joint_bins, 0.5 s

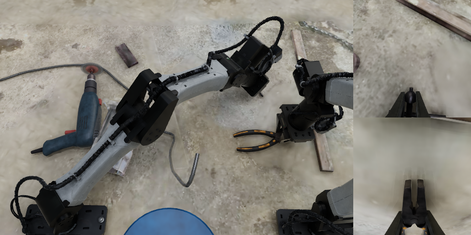R joints 6 93 46 -44 -11 88, 238 -255 18, -3 18 -98, -99 -14 1, 29. L joints -50 155 131 -24 4 3, 424 -211 19, 38 -56 -74, -81 -58 2, 15. Camera -107 26 775, 47 2 -88, 2 -100 -1

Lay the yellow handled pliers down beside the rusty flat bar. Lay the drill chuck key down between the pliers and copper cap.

128 128 128 127 128 128 0 128 128 128 127 128 128 0
